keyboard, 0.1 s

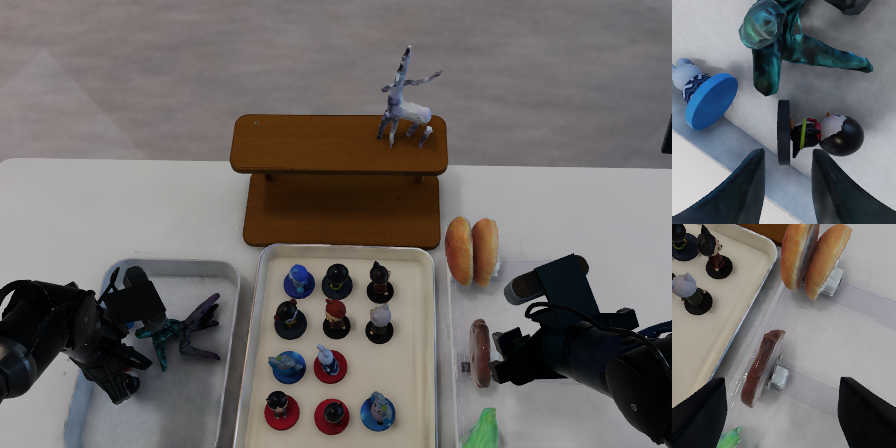R 179 679 279, -22 83 52, 93 1 37, 58. L -319 789 307, -10 97 20, 50 22 -84, 24. Camera 866, -4 85 53, 100 4 0

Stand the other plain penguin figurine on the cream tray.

L> a1 f5 w1 x1
